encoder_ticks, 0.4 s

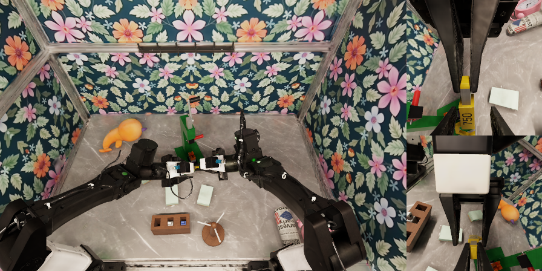R joints 22 81 53 -8 -59 -60, 274 -42 237, 7 95 -31, 89 8 45, 8. L joints -37 82 52 -3 31 48, 279 -8 205, 28 -83 -47, -89 -5 -44, 40. Camera -125 -60 885, 64 0 -77, -1 -100 -1
2297,2965,2653,1953,1377,1367,8,1632,2984,2643,2011,2401,2595,40

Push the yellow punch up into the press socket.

2298,2965,2653,1953,1377,1367,0,1633,2981,2647,2015,2390,2580,40
